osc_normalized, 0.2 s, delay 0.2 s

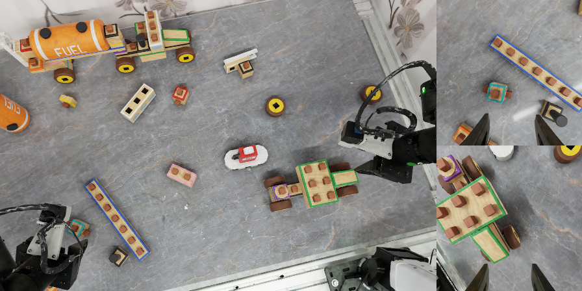R 236 -316 136, 13 32 -94, 87 -49 -4, 47. L 206 302 105, 43 -17 -89, -44 -90 -3, 51. Camera 162 7 759, 26 -6 -96, -22 -98 0

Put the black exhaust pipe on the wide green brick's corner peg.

[0.042, -0.024, 0.013, -0.013, -0.027, -0.208, -0.02, -0.105, -0.072, -0.072, -0.010, -0.019, -0.150, -0.09]
